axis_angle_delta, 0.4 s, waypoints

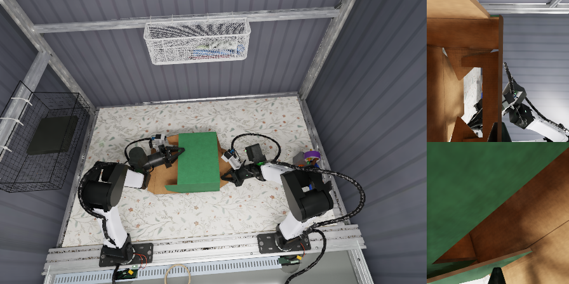R 269 -94 42, 5 83 -56, 73 -41 -54, 0. L 376 75 123, 33 -95 -1, 0 -2 100, 3. Camera -87 -37 962, 51 -2 -86, -7 -100 -1

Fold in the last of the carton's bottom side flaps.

right position: 0.3 -1.5 0.3; rotation: -0.01 -0.95 -0.31 2.8
left position: -0.1 0.0 -1.2; rotation: 0.18 0.98 -0.04 3.0; gripper: 0.0
